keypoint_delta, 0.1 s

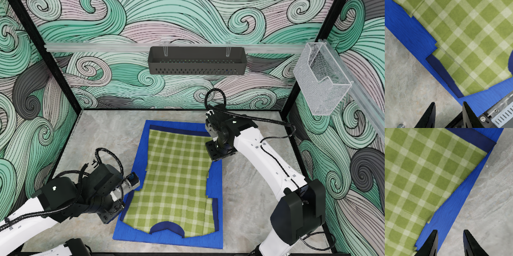R 98 680 447, -8 95 30, 92 -4 38, 33. L -229 693 266, 18 93 32, 66 13 -74, 33. Camera 885, 1 77 64, 100 -1 0

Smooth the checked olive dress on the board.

R500512533511494534528492507 L499510502512487539488487524
